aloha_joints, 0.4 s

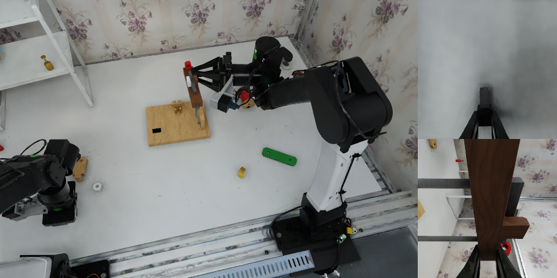R joints 8 106 54 53 -68 -90, 398 -87 213, 24 97 0, 0 0 100, 19. L joints -12 77 33 -50 -15 -104, 167 311 15, 0 26 -97, 100 2 0, 15. Camera -115 -8 712, 52 -12 -84, -21 -98 0
[-0.205, 1.338, 0.582, -0.880, -0.253, -1.813, 0.16, 0.148, 1.856, 0.936, 0.917, -1.183, -1.568, 0.20]

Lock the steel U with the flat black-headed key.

[-0.248, 1.246, 0.651, -0.997, -0.251, -1.730, 0.00, 0.366, 1.805, 0.768, 0.852, -1.098, -1.667, 0.00]
